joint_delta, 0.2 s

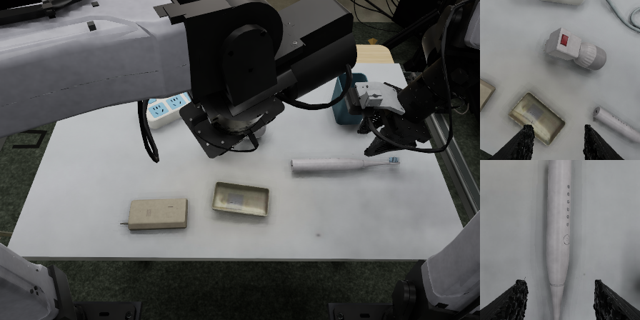R joints -12 101 72 -67 -25 -106, 298 -237 85, -2 42 -91, 100 4 0, 47. L joints -62 91 89 -75 -30 -95, 229 9 216, 53 9 -84, 52 -82 24, 36. Camera -70 -5 567, 56 0 -83, 0 -100 1

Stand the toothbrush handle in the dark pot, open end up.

R499499500500499499501 L500500498486470486499
